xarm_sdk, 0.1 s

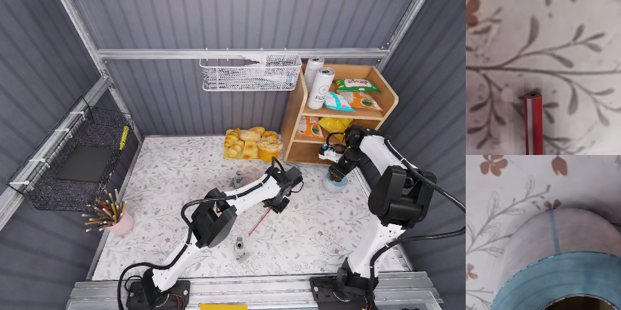R 396 -395 91, 6 1 -100, 59 -80 3, 50. L 290 -112 27, 11 -9 -99, -68 -73 -1, 34. Camera -60 57 791, 64 -1 -77, -2 -100 -1
right.set_servo_cartesian([396.4, -394.8, 90.9, 178.3, -2.9, 36.5])
right.set_gripper_position(478)
left.set_servo_cartesian([289.8, -111.7, 27.3, -179.5, -8.0, -43.0])
left.set_gripper_position(321)

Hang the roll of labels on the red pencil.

right.set_servo_cartesian([386.0, -392.4, 78.3, 180.5, 0.1, 37.1])
right.set_gripper_position(477)
left.set_servo_cartesian([287.5, -106.2, 20.8, -180.1, -6.5, -42.9])
